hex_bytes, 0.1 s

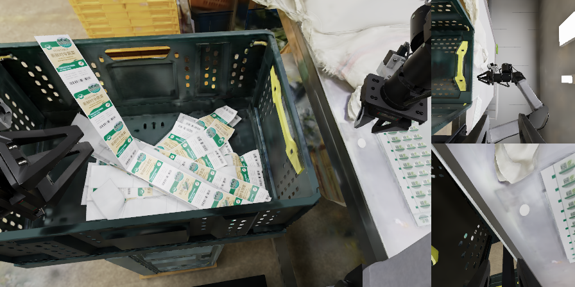R 321 486 281, -4 100 -3, 95 3 -32, 32. L -140 330 152, 78 1 63, 0 -100 2, 34. Camera 588, 6 90 43, 100 -7 0

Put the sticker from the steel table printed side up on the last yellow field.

81281F85E80180581AA618008008008008008009C2
